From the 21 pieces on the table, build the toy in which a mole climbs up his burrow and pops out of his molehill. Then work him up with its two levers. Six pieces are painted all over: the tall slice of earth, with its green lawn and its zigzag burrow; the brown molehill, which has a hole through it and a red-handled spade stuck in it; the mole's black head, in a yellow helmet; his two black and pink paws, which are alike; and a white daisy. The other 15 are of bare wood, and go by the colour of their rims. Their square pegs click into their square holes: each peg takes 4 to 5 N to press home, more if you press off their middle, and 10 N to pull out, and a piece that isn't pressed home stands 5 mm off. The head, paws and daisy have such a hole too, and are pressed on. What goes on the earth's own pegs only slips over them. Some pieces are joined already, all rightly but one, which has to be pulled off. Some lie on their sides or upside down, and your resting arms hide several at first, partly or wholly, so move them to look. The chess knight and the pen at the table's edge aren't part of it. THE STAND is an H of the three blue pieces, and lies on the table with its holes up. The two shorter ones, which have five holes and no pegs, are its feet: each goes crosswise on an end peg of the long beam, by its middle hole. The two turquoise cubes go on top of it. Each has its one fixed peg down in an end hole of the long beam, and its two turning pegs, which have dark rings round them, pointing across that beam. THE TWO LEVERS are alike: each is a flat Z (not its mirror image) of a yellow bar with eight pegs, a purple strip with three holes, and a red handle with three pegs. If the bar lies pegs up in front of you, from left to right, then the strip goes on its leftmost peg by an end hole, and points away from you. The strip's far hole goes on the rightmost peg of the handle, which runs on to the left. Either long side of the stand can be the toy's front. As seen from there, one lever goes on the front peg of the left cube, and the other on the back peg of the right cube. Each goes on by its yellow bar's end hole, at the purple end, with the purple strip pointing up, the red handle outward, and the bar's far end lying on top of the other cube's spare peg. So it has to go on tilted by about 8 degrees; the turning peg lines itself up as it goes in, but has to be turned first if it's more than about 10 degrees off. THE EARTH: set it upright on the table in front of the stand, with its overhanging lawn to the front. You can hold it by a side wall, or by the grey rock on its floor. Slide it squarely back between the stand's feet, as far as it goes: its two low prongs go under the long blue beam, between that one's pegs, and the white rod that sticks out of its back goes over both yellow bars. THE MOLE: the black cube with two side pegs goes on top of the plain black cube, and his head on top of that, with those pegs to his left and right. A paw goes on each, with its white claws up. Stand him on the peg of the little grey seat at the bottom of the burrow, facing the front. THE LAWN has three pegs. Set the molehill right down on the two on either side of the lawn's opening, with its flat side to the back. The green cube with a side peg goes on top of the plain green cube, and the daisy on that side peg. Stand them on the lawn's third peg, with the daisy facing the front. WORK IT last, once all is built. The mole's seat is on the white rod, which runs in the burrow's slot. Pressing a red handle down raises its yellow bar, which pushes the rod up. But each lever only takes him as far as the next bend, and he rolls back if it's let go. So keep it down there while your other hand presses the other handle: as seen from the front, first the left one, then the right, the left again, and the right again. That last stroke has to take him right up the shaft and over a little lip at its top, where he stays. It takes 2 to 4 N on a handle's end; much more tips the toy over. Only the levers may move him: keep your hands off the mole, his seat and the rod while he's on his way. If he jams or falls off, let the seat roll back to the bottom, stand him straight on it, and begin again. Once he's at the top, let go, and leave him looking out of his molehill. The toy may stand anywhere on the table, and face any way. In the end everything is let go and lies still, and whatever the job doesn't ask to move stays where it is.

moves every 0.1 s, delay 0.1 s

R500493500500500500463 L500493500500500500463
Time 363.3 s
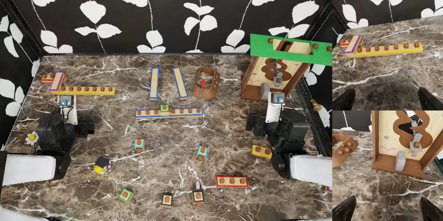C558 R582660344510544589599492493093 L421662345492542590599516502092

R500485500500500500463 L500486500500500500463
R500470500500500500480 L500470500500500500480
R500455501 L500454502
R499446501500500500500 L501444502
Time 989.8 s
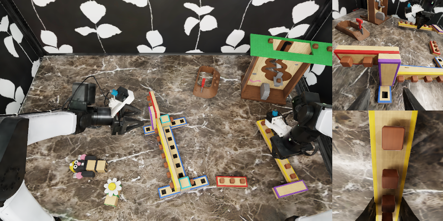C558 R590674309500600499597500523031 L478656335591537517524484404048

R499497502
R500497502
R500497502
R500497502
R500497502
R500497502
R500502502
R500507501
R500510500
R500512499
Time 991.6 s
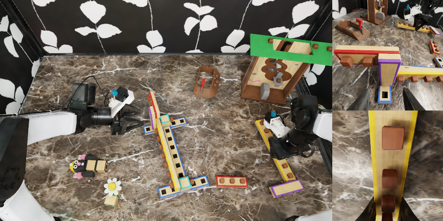C558 R590677311501600504597498523031 L478656335591537517524484404048

R499509495
R499509495
R499509495
R499508495
R499508495
R499508495
R499508495
R499508495
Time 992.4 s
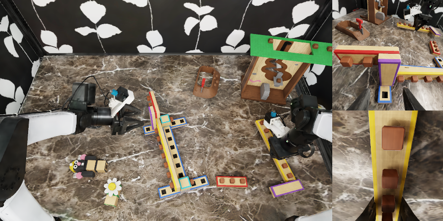C558 R590677311501600504597498523031 L478656335591537517524484404048

R499507495
R500504497
R500503497
R500503497
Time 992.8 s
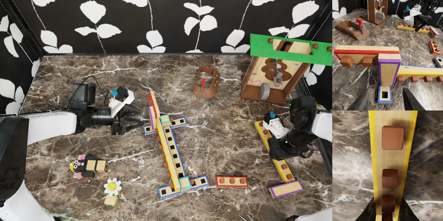C558 R590678310501600502597499523031 L478656335591537517524484404048

R499503497
R499503497
R499503497
R500503497
R500503497
R499503497
R499503497
R499503497
R500502499499500500528
R500500500499500500528
R500500500499500500524
hold
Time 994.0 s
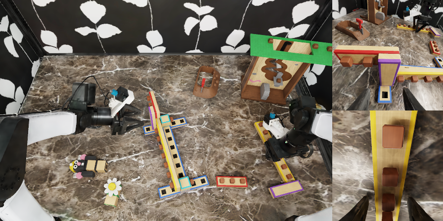C558 R590679310501600502597499523057 L478656335591537517524484404049

R500490500
R500482500
R500467499500498499500
R501453499501496498500
R501456494500488496500
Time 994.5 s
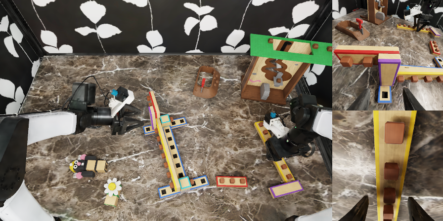C558 R590675310500600500597500523057 L478656335591537517524484404049

R500468487498481495500
R500482479494475493500
R501487477493473492500
R502488478494472491500
